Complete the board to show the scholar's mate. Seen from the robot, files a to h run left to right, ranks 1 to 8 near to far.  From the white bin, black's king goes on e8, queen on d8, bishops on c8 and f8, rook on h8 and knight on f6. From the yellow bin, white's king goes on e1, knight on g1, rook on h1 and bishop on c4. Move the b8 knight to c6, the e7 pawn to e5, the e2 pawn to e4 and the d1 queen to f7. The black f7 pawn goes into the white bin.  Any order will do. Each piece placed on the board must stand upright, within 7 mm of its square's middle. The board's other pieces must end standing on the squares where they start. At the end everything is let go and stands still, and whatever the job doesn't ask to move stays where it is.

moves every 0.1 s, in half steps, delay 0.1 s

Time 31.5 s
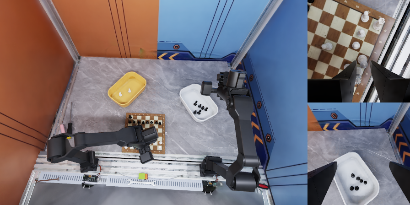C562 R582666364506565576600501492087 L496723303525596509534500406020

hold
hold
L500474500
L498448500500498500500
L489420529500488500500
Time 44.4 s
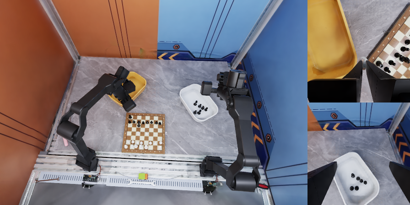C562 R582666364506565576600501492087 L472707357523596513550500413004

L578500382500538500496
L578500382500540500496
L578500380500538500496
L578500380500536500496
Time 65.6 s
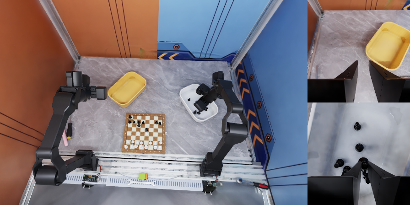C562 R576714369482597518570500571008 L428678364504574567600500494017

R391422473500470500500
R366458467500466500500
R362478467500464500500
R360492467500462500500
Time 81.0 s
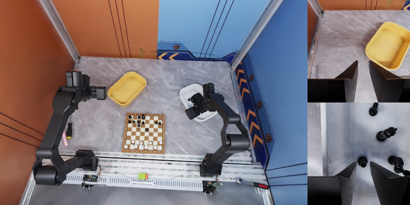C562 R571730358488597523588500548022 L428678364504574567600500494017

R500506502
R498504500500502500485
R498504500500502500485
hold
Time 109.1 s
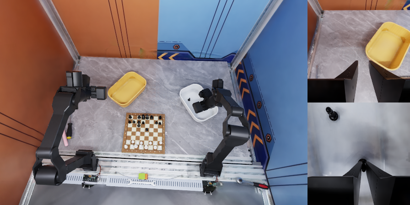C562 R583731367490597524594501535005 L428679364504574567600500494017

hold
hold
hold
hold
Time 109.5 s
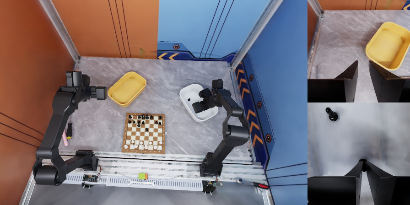C562 R583731367491597524594500535005 L428679364504574567600500494017

R500474498
R500446498
R476412491502490500496
R449392479500478500496
R410412466502468500496
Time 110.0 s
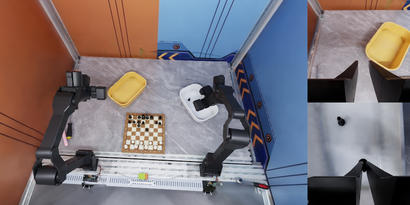C562 R579716365489597523591500541005 L428679364504574567600500494017

R386444454500464500496
R371476450500460500496
R369488448500460500496
R367496449500456500496
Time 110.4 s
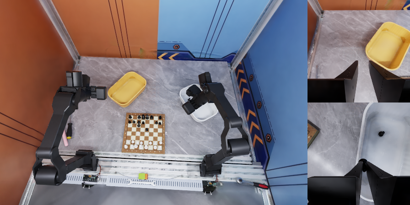C562 R555709356484597519577500564005 L428679364504574567600500494017

R367498449500456500496
R367500449500456500496
R369498448502456500496
R369504448502460502496
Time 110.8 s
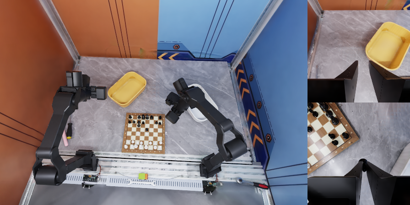C562 R528709345479597513553500585005 L428679364504574567600500494017

R367510449500462502496
R384534456500468500496
R398556463500474500496
R443562481502484500496
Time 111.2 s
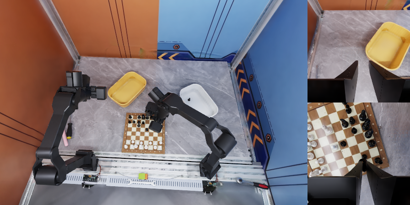C562 R504715336476597508532501595005 L428679364504574567600500494017

R478558493500492500496
R498532502
R498508502
R498496502
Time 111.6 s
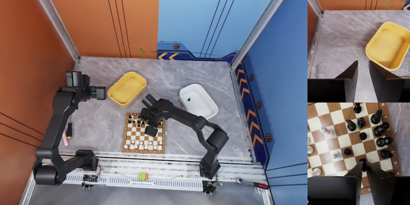C562 R502723335476597507530501595005 L428679364504574567600500494017

hold
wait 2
R500508500
R498516500
R498520498
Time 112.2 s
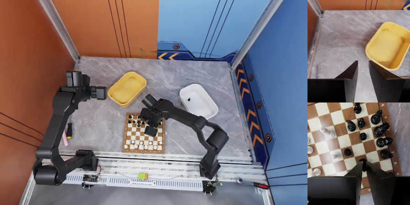C562 R502724336476597507530500596005 L428679364504574567600500494017

R498522498
R498516500
R500514500
R500510500
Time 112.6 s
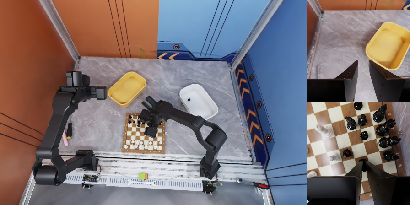C562 R502727335476597507529500596005 L428679364504574567600500494017

R500506500
R500502500502500502514
R500504500500500502513
R500502500500500500512
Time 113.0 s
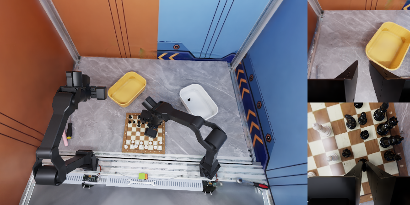C562 R502728335475597507529500596022 L428679364504574567600500494017

hold
hold
hold
hold
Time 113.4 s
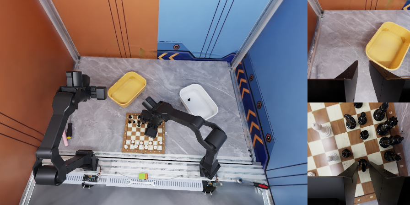C562 R502728335476597507529500596017 L428679364504574567600500494017

R500470496
R500438494
R477434443
R462450388
R449478362498500502508
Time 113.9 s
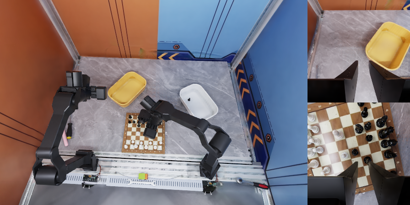C562 R497717325476597508529500596017 L428679364504574567600500494017

R451494366498502502508
R463508402
R473512435
R489510475
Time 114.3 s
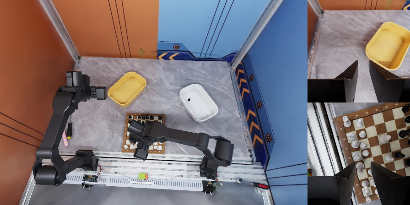C562 R490717304475597508529500596024 L428679364504574567600500494017

R498504492
hold
hold
hold
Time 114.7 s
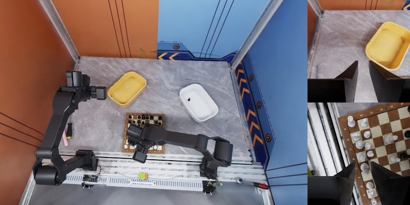C562 R489718303475597508530500595024 L428679364504574567600500494017

hold
R496510500
R492518500
R492524500
R494524502
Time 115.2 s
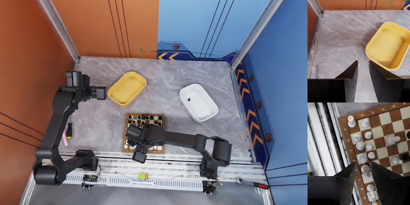C562 R488721303475597508530500595024 L428679364504574567600500494017

R496520502
R496516500
R498510500
R498508500
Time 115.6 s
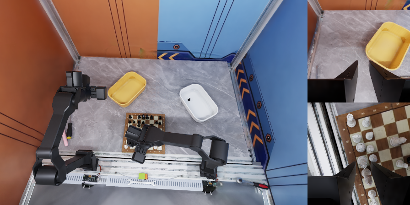C562 R487724303475597508530500595024 L428679364504574567600500494017

R500504500498498500483
R500502500498498500483
R500502500500500500495
hold
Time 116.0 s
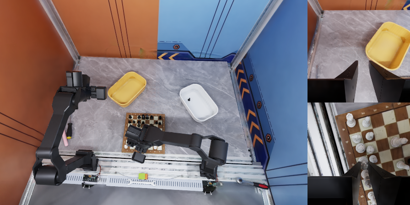C562 R487724304475597507529500596009 L428679364504574567600500494017

hold
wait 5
R502478500
R502454500
R507420520500510500500
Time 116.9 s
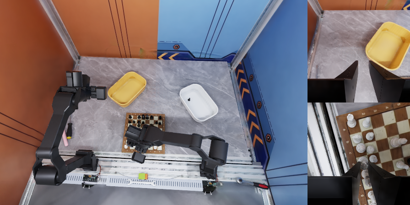C562 R488721303476597507529500596009 L428679364504574567600500494017

R514402539500518500500
R528420577500526502500
R539448602502530502500
R544478618500534502500
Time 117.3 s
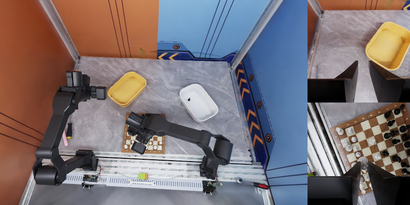C562 R493706317477597511545500589009 L428679364504574567600500494017

R542492620500532502500
R539518608500526500500
R533532596502522500500
R517542557502514500500
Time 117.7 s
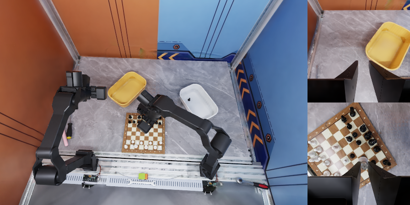C562 R501709339480597515561500579009 L428679364504574567600500494017

R505542526500508500500
R498526504
R500506502
R498496500
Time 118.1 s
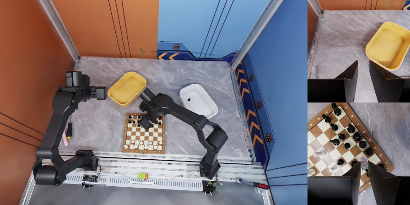C562 R502715342481597516564500577009 L428679364504574567600500494017

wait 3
R500514502
R498528502
R500538502
R498536502
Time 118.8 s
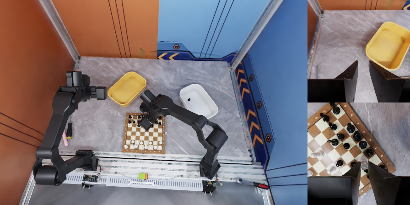C562 R502719342481597516564500577009 L428679364504574567600500494017

R500530502
R500524500
R500516500
R500508500
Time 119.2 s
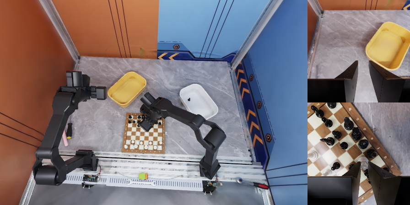C562 R502724342481597516564500577009 L428679364504574567600500494017

R500504500500500502514
R500502500500500502514
R500502500500500500508
hold
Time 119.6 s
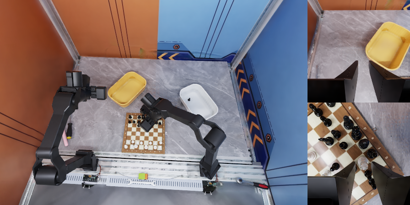C562 R502725342480597516564500577020 L428679364504574567600500494017

hold
hold
hold
R500470500
R500438498
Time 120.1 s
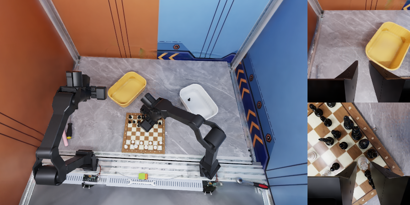C562 R502723342480597516564500577022 L428679364504574567600500494017

R512396497504508504500
R526370497504518506500
R564376501506530508500
R600398501508536508500
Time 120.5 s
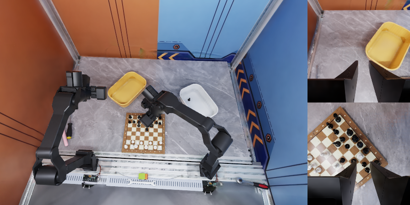C562 R507700342479595521572501570022 L428679364504574567600500494017

R630442502510538507500
R642472503510538507500
R646496503510534505500
R642500503510530505500
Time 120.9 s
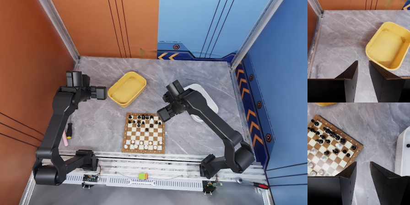C562 R535691342482592534588500548022 L428679364504574567600500494017

R608502501506520504500
R574500500504512502500
R534500498
R510500500
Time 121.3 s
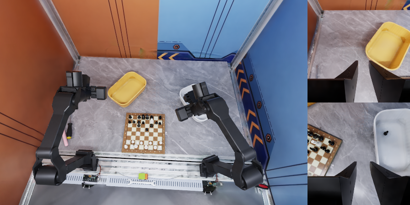C562 R552692343484591539592500539022 L428679364504574567600500494017

hold
hold
hold
hold
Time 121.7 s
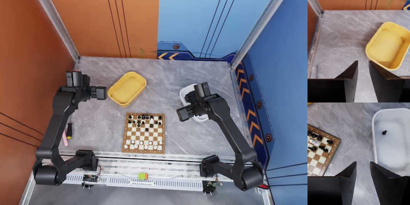C562 R551691342483591539592500539022 L428679364504574567600500494017

hold
hold
hold
hold
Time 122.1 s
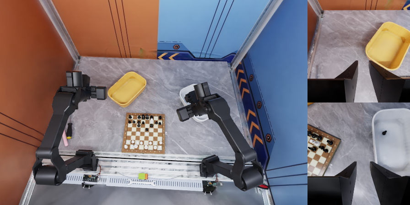C562 R551691342483591539592500539022 L428679364504574567600500494017

hold
hold
hold
hold
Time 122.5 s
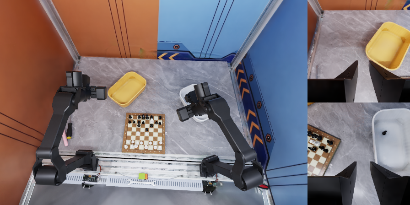C562 R551691342483591539592500539022 L428679364504574567600500494017

hold
hold
hold
hold
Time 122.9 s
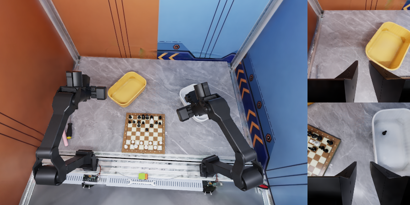C562 R551691342483591539592500539022 L428679364504574567600500494017

done
